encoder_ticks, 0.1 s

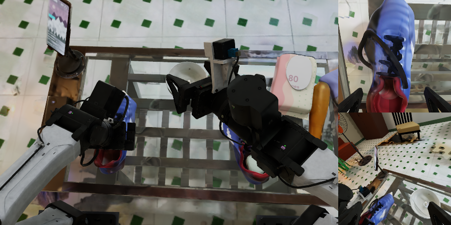R joints 45 68 52 -2 5 23, 299 -6 291, 74 60 -31, 50 -79 -35, 94. L joints -25 74 47 -53 -4 -23, 220 191 88, 20 -1 -98, -2 -100 1, 94. Camera 0 0 869, 35 6 -94, 2 -100 -5
2557,2825,2644,2021,2106,2310,94,1767,2885,2582,1447,2004,1782,94

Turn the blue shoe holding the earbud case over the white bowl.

2537,2791,2655,1869,2088,2304,94,1758,2863,2663,1350,2016,1784,95
